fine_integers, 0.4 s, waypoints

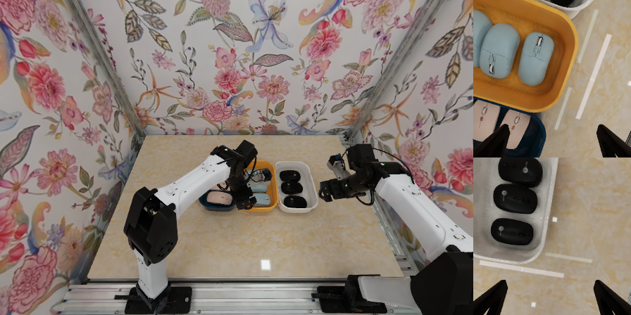R 306 -292 162, 32 5 -95, 17 -99 0, 90. L 302 27 142, 3 -27 -96, -95 -29 5, 90. Camera -53 62 793, 64 -1 -77, 0 -100 0
30562,-29207,16201,-30643,-2575,-5030,8982,30200,2724,14199,23578,-17303,2816,9025

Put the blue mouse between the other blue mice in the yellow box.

30578,-29207,16205,-30642,-2576,-5035,9084,30797,2612,16096,23684,-17050,3923,9096
